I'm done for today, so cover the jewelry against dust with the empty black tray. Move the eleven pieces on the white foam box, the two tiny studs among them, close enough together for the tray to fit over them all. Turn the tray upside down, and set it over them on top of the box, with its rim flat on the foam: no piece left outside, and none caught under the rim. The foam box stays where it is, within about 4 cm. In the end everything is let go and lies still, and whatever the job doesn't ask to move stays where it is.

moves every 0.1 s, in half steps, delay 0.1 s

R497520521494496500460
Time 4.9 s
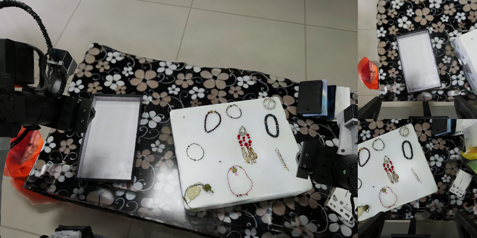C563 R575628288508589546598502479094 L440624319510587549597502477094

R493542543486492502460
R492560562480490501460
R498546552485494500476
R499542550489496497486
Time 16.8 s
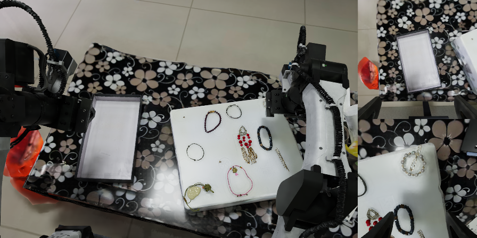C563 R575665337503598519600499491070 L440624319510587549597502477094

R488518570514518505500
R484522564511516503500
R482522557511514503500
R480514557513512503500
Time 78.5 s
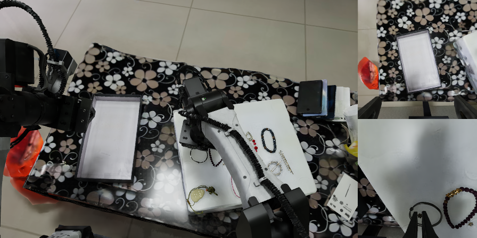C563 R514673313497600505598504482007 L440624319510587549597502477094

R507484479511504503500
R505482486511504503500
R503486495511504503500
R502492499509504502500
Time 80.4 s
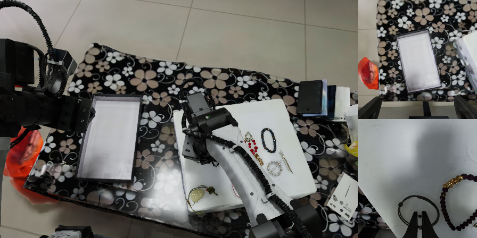C563 R515677308496600509598506481006 L440624319510587549597502477094

R501492504
R501494504
R502494501
R502496499
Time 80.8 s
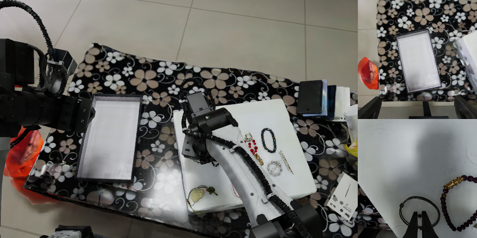C563 R515677309495599510598507481006 L440624319510587549597502477094

R503496497
R503496497
R503496495
R503496495
R503496495
R503496495
R503496495
R503496497
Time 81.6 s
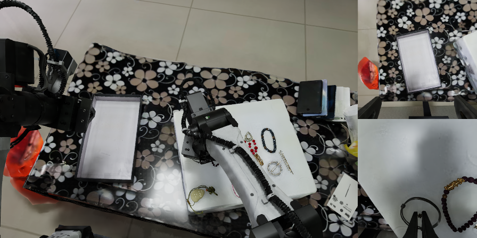C563 R515676309495599511598507481006 L440624319510587549597502477094

R503498495
R503500495
R503500495
R503500495498500501516
R503500495498500501516
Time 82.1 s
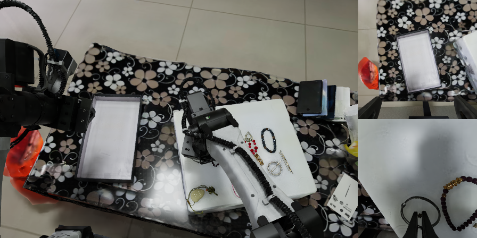C563 R515676309495599512598507481009 L440624319510587549597502477094

R503500495498500501510
R503500497
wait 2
R501490498
R501478498
R502458499
R500440500
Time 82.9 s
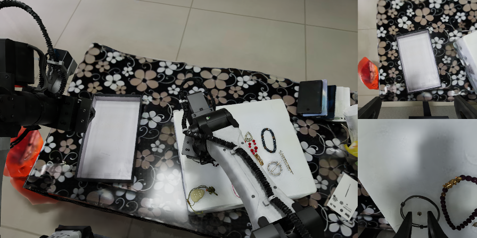C563 R515675309495599512598507481021 L440624319510587549597502477094

R521442478496490499508
R544456449491480496508
R563470425484472494500
R554486438484476494500
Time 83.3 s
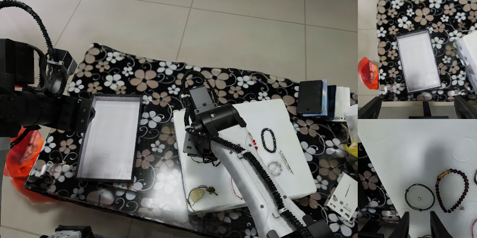C563 R517667307495599514599507485028 L440624319510587549597502477094

R554498438482474495500
R554506432482470495500
R563508421479466493500
R550500439484474496500
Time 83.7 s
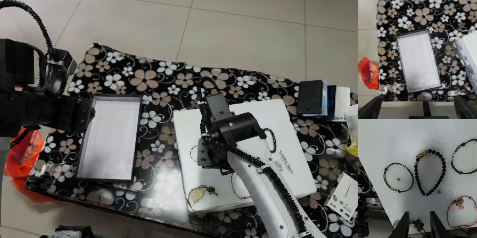C563 R525666299497600509600504496028 L440624319510587549597502477094

R543506445485472498500
R541516445485472498500
R545522442482474496500
R538516450485476498500
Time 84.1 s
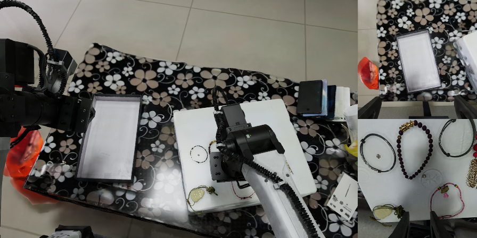C563 R532666291498600505600501507028 L440624319510587549597502477094

R530512459487478499500
R522510467487484499500
R515514477489488499500
R508518483490492501500
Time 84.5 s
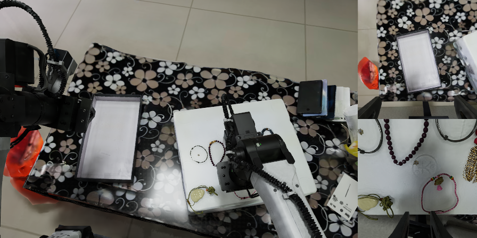C563 R536668287499600503599501515028 L440624319510587549597502477094

R508522485492496500500
R506522492494498500500
R506520498
R505520503
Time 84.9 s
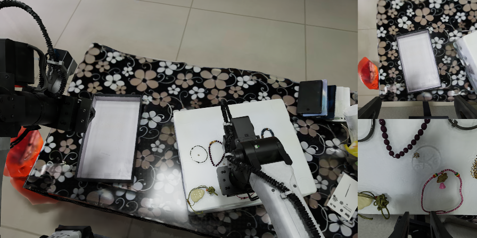C563 R537671284500600499599501517028 L440624319510587549597502477094

R505516505
R505512505
R503506505
R505506503
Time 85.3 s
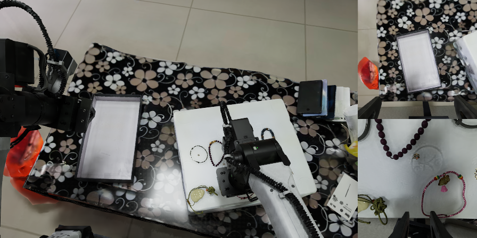C563 R537672284500600499599501517028 L440624319510587549597502477094

R505504503
R505504503
R505504503
R505504503
R505504503
R505504503
R502504501
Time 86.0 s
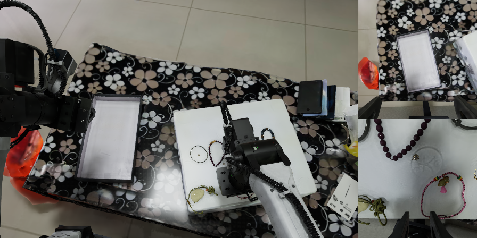C563 R537672284499600499599501517028 L440624319510587549597502477094

R501504502
hold
hold
hold
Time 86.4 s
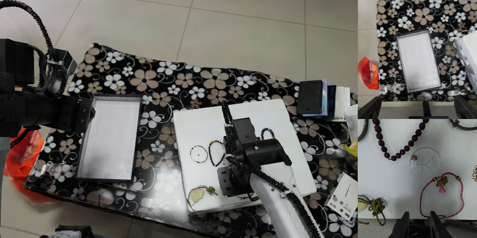C563 R537672285499600499598501518028 L440624319510587549597502477094

R500504500
R500504500
hold
hold
hold
R498504501
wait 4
R501510502501496502500
R501520504501494502500
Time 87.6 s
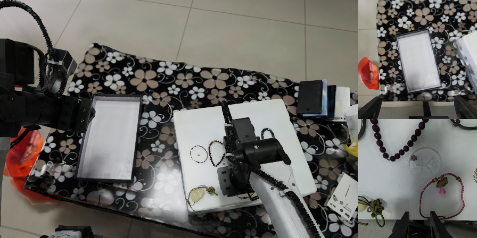C563 R537673285500600499598501518028 L440624319510587549597502477094

R501528504499494502500
R500530500
R498524501
R498518501
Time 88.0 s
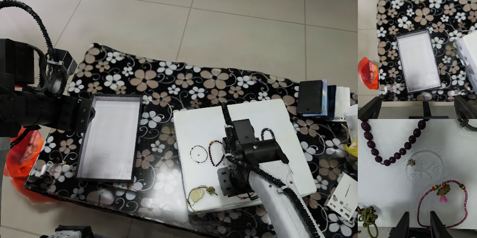C563 R538676285500600498598501520028 L440624319510587549597502477094

R498514501
R498514499
R498514499500500500495
R498512499500500500495
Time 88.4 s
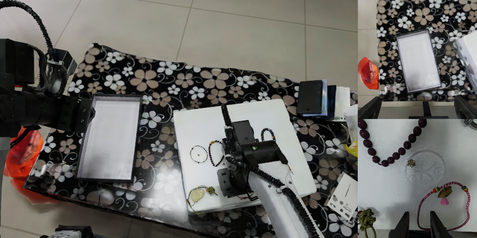C563 R538677285500600498598501520028 L440624319510587549597502477094

R498512499500500500492
R497512497498500501492
R497512497499500502492
R497512497498500501492
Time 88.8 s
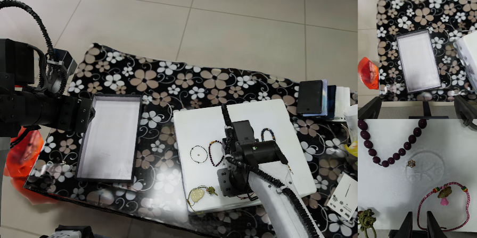C563 R538677285500600499598501520019 L440624319510587549597502477094

R497512497498500501493
R497512497498500501494
R497512497498500501495
R497512497498500501495
